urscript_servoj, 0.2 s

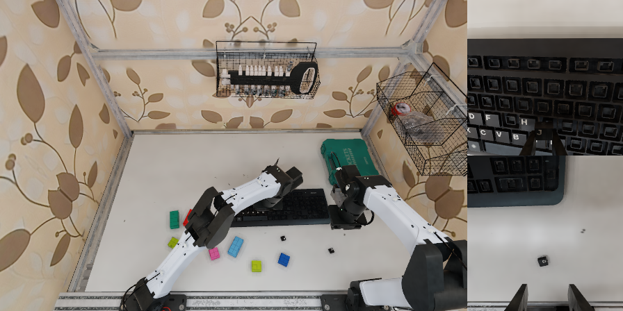R joints 6 80 57 -67 1 6, 220 -285 103, -1 0 -100, 0 -100 0, 36. L joints -52 142 124 -72 -16 -54, 329 -44 37, 21 17 -96, 5 -99 -16, 14. Camera -123 52 905, 63 1 -78, 0 -100 -1
servoj([0.1027, 1.3909, 0.9906, -1.1750, 0.0104, 0.1092]) # right
rq_move(159) # right
servoj([-0.9077, 2.4758, 2.1652, -1.2641, -0.2784, -0.9451]) # left
rq_move(217) # left

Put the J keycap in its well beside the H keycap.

rq_move(157) # right
servoj([-0.9066, 2.4824, 2.1621, -1.2558, -0.2697, -0.9440]) # left
rq_move(234) # left
